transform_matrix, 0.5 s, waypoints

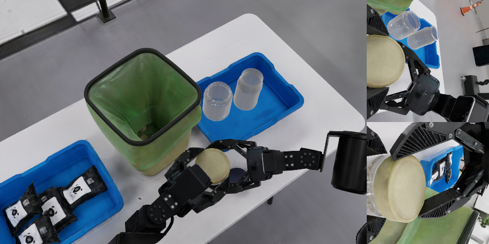R 399 -4 131, 57 72 -40, 82 -45 35, 84. L 379 -5 188, 23 -85 -48, -97 -14 -21, 84. Camera 168 220 953, 40 -26 -88, -55 -83 0
right matrix: -0.068 0.821 0.567 0.399 0.530 -0.452 0.718 -0.004 0.845 0.349 -0.405 0.131; gripper: 0.084
left matrix: -0.109 -0.967 0.231 0.379 -0.512 -0.145 -0.846 -0.005 0.852 -0.211 -0.480 0.188; gripper: 0.084

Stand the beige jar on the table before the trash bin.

right matrix: -0.044 0.775 0.630 0.400 0.509 -0.525 0.682 -0.006 0.859 0.351 -0.372 0.128; gripper: 0.043
left matrix: -0.042 -0.959 0.281 0.370 -0.497 -0.224 -0.838 -0.002 0.867 -0.175 -0.467 0.201; gripper: 0.042
